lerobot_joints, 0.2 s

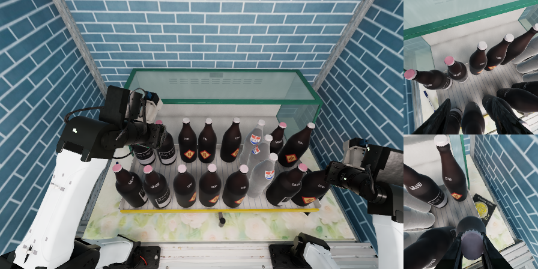R joints -18 49 69 -66 1 0, 210 -381 301, 66 -25 -71, -34 -94 1, 24. L joints -19 79 108 -75 0 0, 300 199 383, 66 -24 -72, -34 -94 0, 60. Camera -61 61 798, 65 -2 -76, -1 -100 1
{"right_j1.pos": -18.3, "right_j2.pos": 48.8, "right_j3.pos": 68.8, "right_j4.pos": -65.8, "right_j5.pos": 0.6, "right_j6.pos": -0.1, "right_grip.pos": 27, "left_j1.pos": -19.3, "left_j2.pos": 79.2, "left_j3.pos": 108.2, "left_j4.pos": -75.5, "left_j5.pos": 0.4, "left_j6.pos": 0.1, "left_grip.pos": 65}

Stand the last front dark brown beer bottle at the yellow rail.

{"right_j1.pos": -18.1, "right_j2.pos": 49.6, "right_j3.pos": 67.1, "right_j4.pos": -70.9, "right_j5.pos": 1.0, "right_j6.pos": 0.3, "right_grip.pos": 0, "left_j1.pos": -19.3, "left_j2.pos": 79.2, "left_j3.pos": 108.2, "left_j4.pos": -75.5, "left_j5.pos": 0.4, "left_j6.pos": 0.1, "left_grip.pos": 65}
